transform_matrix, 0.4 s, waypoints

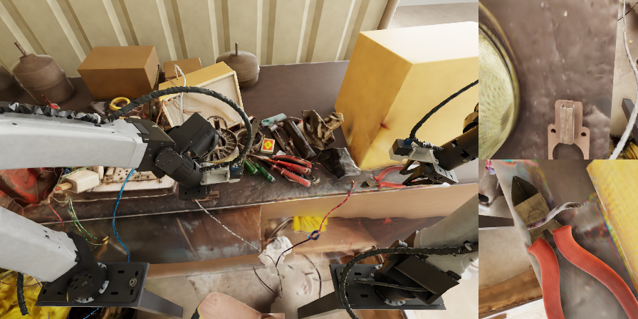R 250 -446 49, 7 34 -94, 97 -24 -1, 34. L 218 87 48, 25 -21 -95, -97 -10 -23, 24. Camera -85 -5 552, 62 1 -79, 1 -100 -1
right matrix: 0.227 0.971 0.073 0.250 0.910 -0.239 0.339 -0.446 0.347 -0.011 -0.938 0.049; gripper: 0.034
left matrix: 0.050 -0.968 0.246 0.218 -0.971 -0.105 -0.215 0.087 0.234 -0.228 -0.945 0.048; gripper: 0.024

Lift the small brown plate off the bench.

right matrix: 0.236 0.969 0.075 0.251 0.911 -0.247 0.331 -0.429 0.339 -0.010 -0.941 0.019; gripper: 0.035
left matrix: 0.048 -0.969 0.242 0.219 -0.971 -0.103 -0.217 0.082 0.236 -0.224 -0.946 0.021; gripper: 0.023
